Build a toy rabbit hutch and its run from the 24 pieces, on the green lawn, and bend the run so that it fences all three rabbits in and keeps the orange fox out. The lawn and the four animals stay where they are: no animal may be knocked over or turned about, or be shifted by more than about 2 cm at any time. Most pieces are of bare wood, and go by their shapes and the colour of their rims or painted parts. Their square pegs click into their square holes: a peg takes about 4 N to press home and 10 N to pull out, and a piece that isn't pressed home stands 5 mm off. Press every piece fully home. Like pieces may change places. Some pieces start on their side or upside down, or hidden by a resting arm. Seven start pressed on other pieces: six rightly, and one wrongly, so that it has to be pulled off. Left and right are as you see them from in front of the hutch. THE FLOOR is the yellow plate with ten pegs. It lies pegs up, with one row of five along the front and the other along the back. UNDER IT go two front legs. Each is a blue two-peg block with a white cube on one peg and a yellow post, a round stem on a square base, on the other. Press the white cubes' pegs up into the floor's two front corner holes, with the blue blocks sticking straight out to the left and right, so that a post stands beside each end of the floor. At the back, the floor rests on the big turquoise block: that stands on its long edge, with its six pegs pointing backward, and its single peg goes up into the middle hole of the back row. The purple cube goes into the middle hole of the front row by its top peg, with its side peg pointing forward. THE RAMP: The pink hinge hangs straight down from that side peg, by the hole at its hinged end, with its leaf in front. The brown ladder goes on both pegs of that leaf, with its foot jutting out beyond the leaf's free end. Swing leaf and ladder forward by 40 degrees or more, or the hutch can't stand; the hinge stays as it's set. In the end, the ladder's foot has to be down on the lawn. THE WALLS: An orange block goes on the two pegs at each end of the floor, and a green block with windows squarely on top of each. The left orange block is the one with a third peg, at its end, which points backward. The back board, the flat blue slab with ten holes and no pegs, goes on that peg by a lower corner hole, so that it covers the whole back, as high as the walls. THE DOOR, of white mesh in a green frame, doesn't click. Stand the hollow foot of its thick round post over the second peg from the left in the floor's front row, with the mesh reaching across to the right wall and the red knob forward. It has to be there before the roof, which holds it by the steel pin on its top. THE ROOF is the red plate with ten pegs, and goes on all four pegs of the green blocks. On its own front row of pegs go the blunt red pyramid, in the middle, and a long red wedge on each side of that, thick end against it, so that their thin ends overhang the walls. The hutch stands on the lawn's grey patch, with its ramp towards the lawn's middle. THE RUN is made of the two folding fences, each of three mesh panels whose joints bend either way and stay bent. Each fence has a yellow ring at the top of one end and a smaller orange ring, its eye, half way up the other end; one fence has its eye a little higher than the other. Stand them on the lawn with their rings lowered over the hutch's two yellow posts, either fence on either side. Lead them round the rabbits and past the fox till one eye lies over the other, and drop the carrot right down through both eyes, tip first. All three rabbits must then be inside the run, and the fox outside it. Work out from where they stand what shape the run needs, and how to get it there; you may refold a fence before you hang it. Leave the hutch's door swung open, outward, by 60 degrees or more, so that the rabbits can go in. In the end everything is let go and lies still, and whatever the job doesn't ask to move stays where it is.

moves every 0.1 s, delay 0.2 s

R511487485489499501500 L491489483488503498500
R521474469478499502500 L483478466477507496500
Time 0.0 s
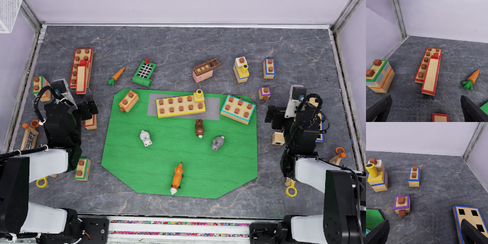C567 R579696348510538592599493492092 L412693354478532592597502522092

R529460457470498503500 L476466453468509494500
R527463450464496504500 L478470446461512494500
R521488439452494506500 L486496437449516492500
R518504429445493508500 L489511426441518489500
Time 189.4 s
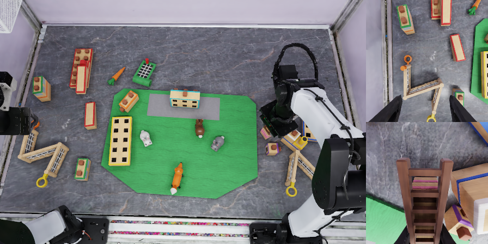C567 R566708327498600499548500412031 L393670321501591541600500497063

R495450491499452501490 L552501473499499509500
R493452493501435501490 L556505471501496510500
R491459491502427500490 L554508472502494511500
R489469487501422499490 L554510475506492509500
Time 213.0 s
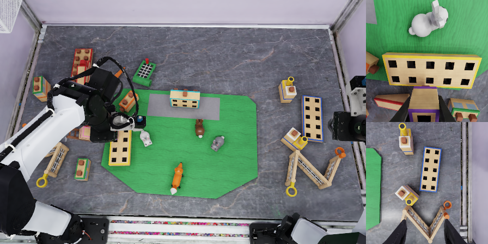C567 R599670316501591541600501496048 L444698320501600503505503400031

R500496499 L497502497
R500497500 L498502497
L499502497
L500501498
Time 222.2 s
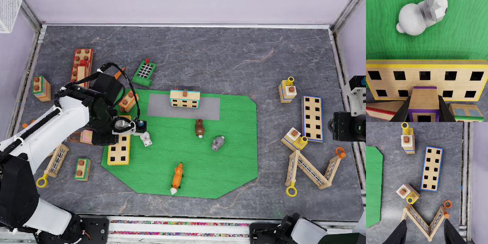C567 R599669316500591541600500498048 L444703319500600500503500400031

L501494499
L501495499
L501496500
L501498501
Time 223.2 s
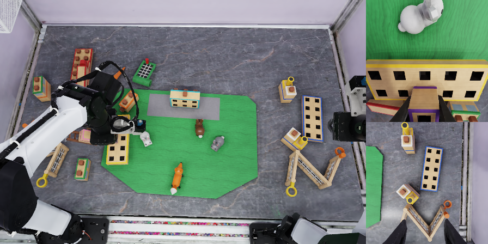C567 R598669316499591542600502498050 L444700319500600500503500400031

R411458485529492546508 L511442500508485491490
R410457481525488550512 L520440496510475484490
R414461479520484550508 L527442490509469477490
R421463481514480548511 L534449491509468470490
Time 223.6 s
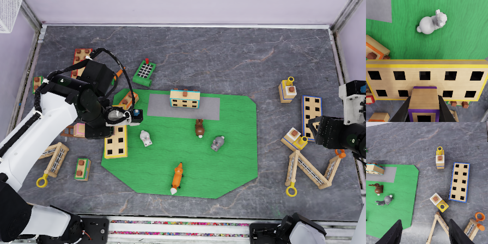C567 R580659314474573563596529506062 L445685320505600509512508401031

R423463482510477545508 L539453498511468465490
R425459485508472541512 L542457503512470461490
R428456487507470538508 L545460508512473459490
R433460486504468532510 L545463509510476456490
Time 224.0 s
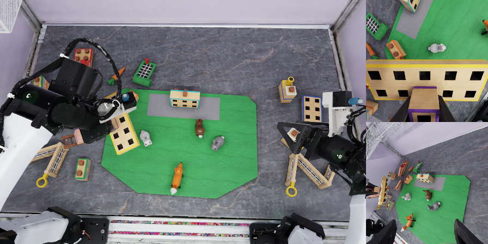C567 R553648309432538563568565533078 L454665316528592529547513413031

R437466484501467526506 L546462511509479454490
R448479482496471519507 L546460511507483451490
R458491482491474514500 L546456510507487449490
R476498488492484509500 L546454508506492447490
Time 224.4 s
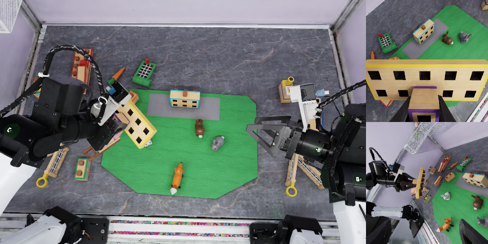C567 R534639305409516539536578552088 L462658314548577542566499425031

R489501494494492505500 L546451506506496447490
R497502497498497502500 L545448502505501446490
R499500496 L543444499505504446490
R500501496 L541442494504509446490
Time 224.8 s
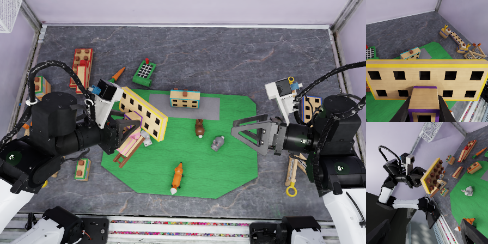C567 R525638303403510522520585550091 L474651312573547549567464435031

R500501497 L538440490504513446490
R500502497 L534440485505518448490
R500502498 L531441481506521450490
R500503499 L529453480503523457490
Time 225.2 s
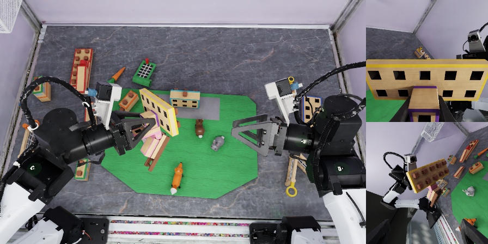C567 R525637303403509521519584551091 L484644310589514543541434437031

L528466479500524462490
R499502501 L525476480498524468490
R498501501 L521481482498523473490
R491498506502503500500 L518487486498519480490
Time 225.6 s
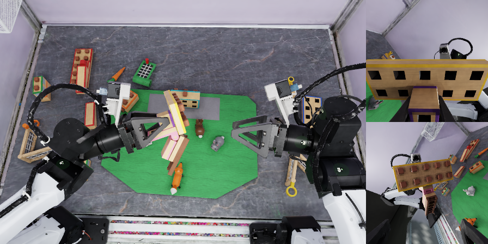C567 R525638302403509521518584551091 L493642308595492529511420441031

R484495511503505501500 L517495489497516486490
R475499510501504500500 L510493489501511490490
R471502509499502500500 L504488490504507491490
R480503510498503500500 L499482491507504492490
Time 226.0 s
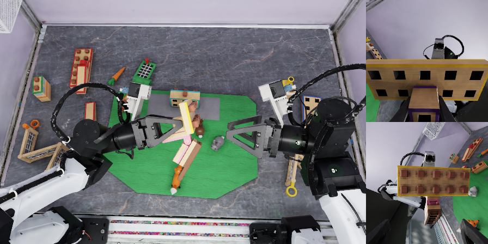C567 R520638302402508519517583552091 L501646307598483514491411454031

R491504512498505499500 L498482492508502492490
R499501512499506499500 L498486493507502494490
R501499510500506500500 L499487494507501494490
R501499509500505500500 L499489495507501495490
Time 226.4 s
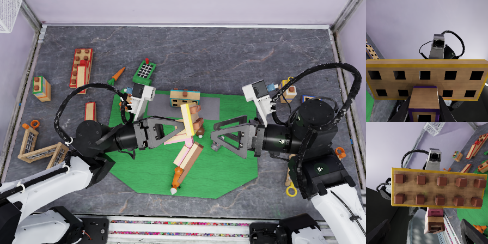C567 R515639302402508517516584551091 L501645306597480511487412454031

R501500508500504500500 L499491496506500496490
R500501506499503499500 L498493497505500497490
R500501504 L498495498503500498490
R500501502 L499498499
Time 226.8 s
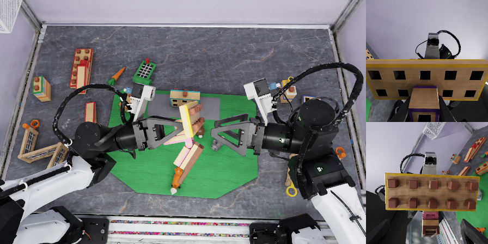C567 R515639303402508520517584551091 L501642305597476509484414451031

hold
L500502500
L500503501
L500503501
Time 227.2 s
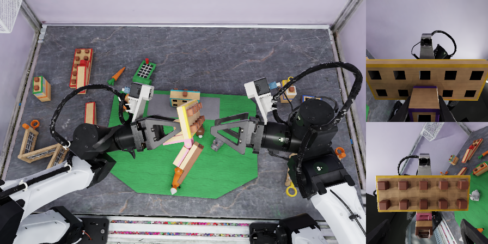C567 R515639304403509521519584550091 L501641304596474509482416449031

R500498499 L500503501
R500497500 L500503501
R500496500 L500503501
R500497500 L500503501
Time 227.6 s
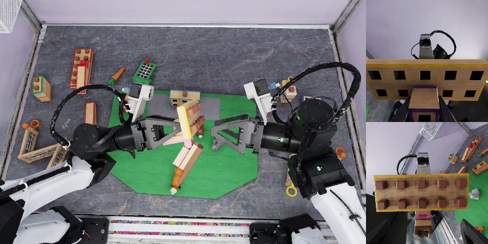C567 R515640304403510521519585549091 L501641304596474509482416449031

R499498499 L500503501
L500502501
L500502501
hold
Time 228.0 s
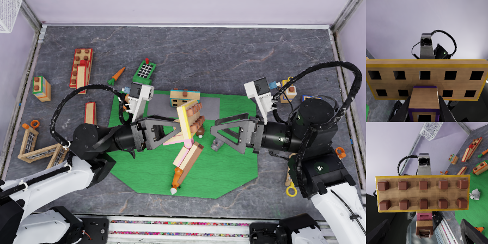C567 R515639304403509521519585549091 L501641304596474509482416449031

hold
hold
hold
hold
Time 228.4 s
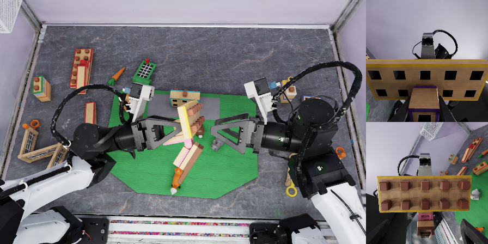C567 R515639304403509521519585550091 L501642305596475509483415450031

R495498503502500501500
R490496506503500502500
R482499507
R478501507499501501500
R481501506
R486501507498503501500
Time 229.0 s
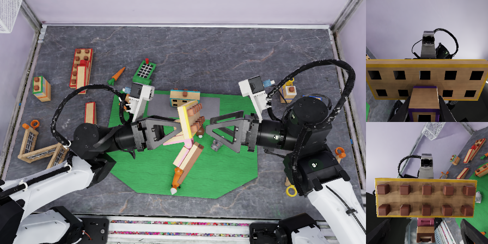C567 R511639305402508519517584552091 L501642305596475509483415450031

R493498507499503501500
R496497505
R498497504
R498497503
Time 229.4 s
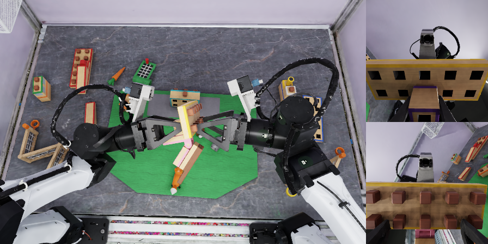C567 R507640306402509519518584551091 L501642305596475509483415450031

R498498502
R498498502
R499498502
R499498501
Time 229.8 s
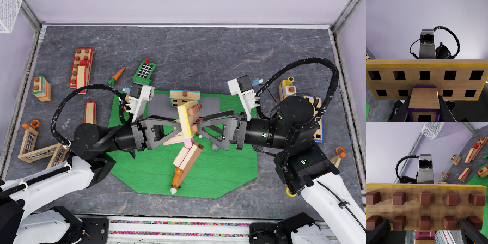C567 R507640306402509520518584551091 L501642305596475509483415450031

hold
hold
hold
R500500500500500500460
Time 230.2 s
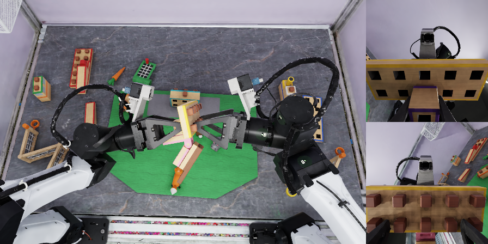C567 R507639307403508521518585550091 L501642305596475509483415450031

R500500500500500500460
R500501499500499500460
R500501499500499500460
R500501499500499500460
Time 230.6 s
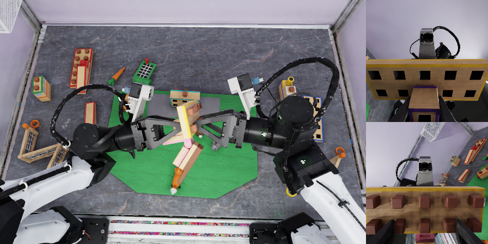C567 R507639307403508521518585550077 L501642305596475509483415450031

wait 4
L500501500500500500505
hold
hold
hold
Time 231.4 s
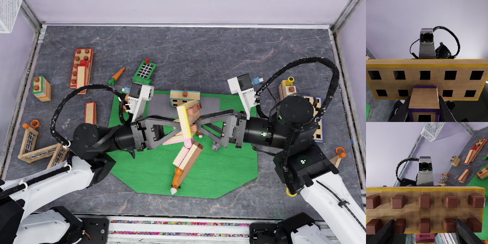C567 R507639307403508521518585550077 L501642305596475509483415450031

hold
L500500500500500500520
L500500500500500500520
L500500500500500500513
R501498499
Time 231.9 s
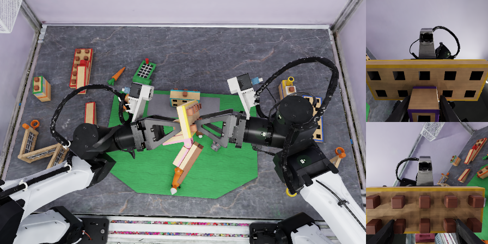C567 R507640307403509521518585549077 L501642305596475509483415450050

R501498499
R501498499
R501498499 L489502495501501500500
R501498499 L478503490503503499500
R501498499 L470507490501503500500
L465506492500502500500
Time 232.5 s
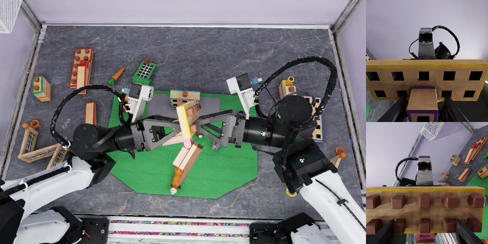C567 R507640307402509520518585550077 L500643304596475509483415450051

R502507504491509495490 L465503493500500499500
R503516509482518489490 L466501494501498499500
R507517509477523486490 L468526506490485512500
R512513510476525485490 L470551517478473525500
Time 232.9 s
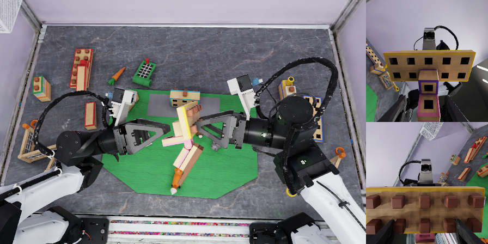C567 R507641307403511522520586547077 L489646304596476510484415450051

R522514510476526483490 L461552517481461534500
R529519508474527480490 L450556520484453540500
R535522507475527479490 L438549518488450545500
R539523506476527478490 L427532511495450548500
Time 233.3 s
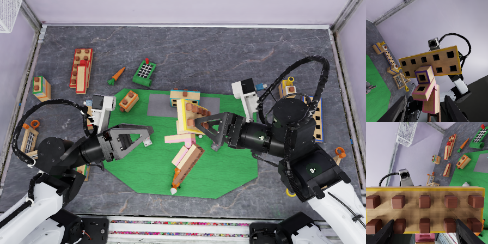C567 R511644308414532539542589519077 L480650305594491534508412454051

R543524508477527478490 L423522503497457552500
R546524511478527477490 L422522497494463555500
R549526515480527476490 L423530496487471555500
R553528517481527475490 L427540496479478553500
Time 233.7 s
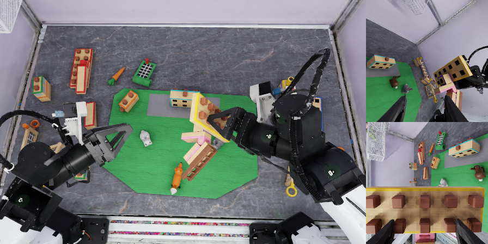C567 R521647309432556547559580490077 L463646307572515568553425460051

R555529518483526474490 L425543499475484551500
R556529519485525474490 L426538499473490550500
R557531521487523473490 L424532502472497545500
R558532523488523471490 L426526503472502541500
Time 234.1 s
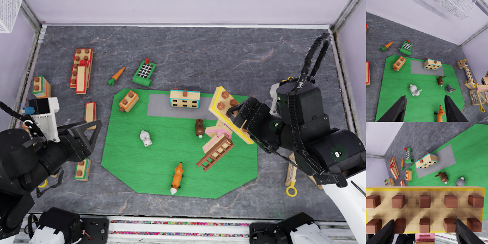C567 R535654315459577549569562462077 L441652312536553577590458488051

R559535522488521469490 L425525506472505532500
R560536521487519467490 L427525508473507526500
R555540517487516468490 L431527503476507517500
R550542515487513470490 L439529499478506511500
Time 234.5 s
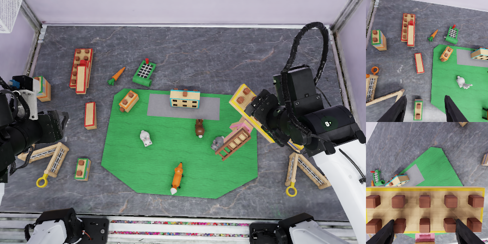C567 R550665321489590542572536441077 L415660320508580559600490500051

R533543511488510475490 L452523493485505506500
R521544508489509479490 L462518493490503503500
R507540505492507483490 L479510493494503501500
R498534502495505486490 L491502495497503500500
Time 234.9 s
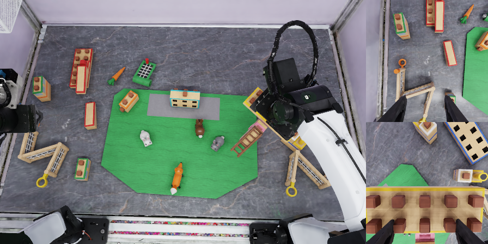C567 R560678326513595530571512431077 L396669322500590543600500500051

R499521500498504490490 L500498497
R505512499499505492490 L501496497
R512507498499505492490 L501497497
R512507497498505492490 L501497497
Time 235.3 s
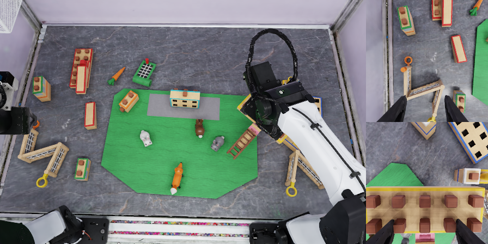C567 R556684327518595527572506431077 L393670321500591542600501497051

R513507496497504493490 L502498497
R512508496497504493490 L502501497
R511507495497503494490 L502502497
R508506495497502495490 L501501499
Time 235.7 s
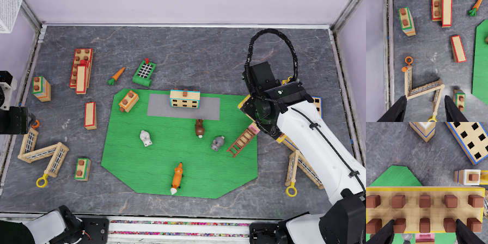C567 R557685328520594527570505429077 L393669321501591541600501497051

R506503495498501497490
R503501497
R501500497
hold
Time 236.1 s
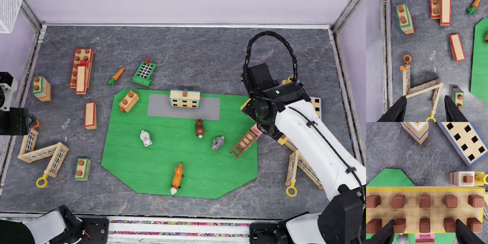C567 R559686327525594525569501428077 L393670320502591541600499497051

hold
hold
hold
hold
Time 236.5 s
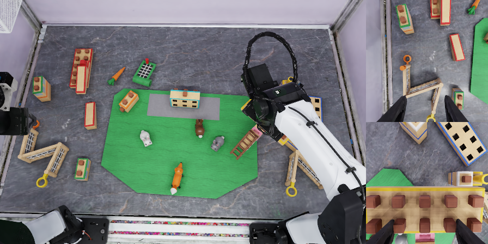C567 R559686327525594524569500428077 L393670320502591541600499497051

R502492500499500500490
R505485500
R510477506499498500490
R515471515501497500490
R521476520502497500490
R525486520500497500490
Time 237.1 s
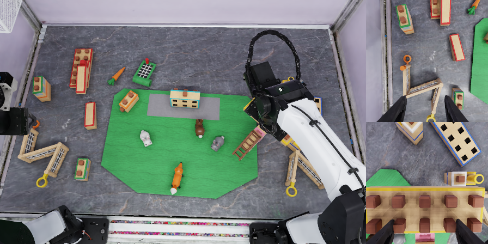C567 R562682327526594523568499427077 L393670320502591541600499497051

R521502519500497500490
R515511520501497501490
R505515517503496502490
R500519515503496503490
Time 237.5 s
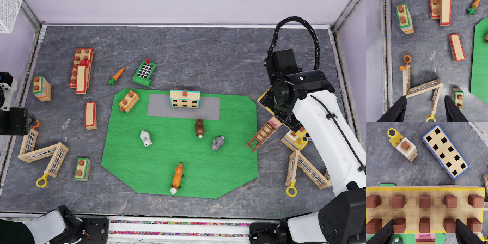C567 R570680330528593522567498426077 L393670320502591541600499497051

R498522509501496503490
R497522507500497503490
R496515507500497503490
R495509508501497503490
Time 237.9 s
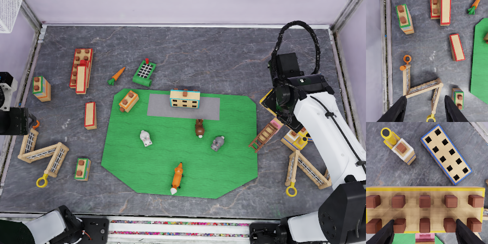C567 R573685331528593522568497427077 L393670320502591541600499497051

R495503509502498503490
R496502508502498503490
R496502506501498503490
R496503506501498503490
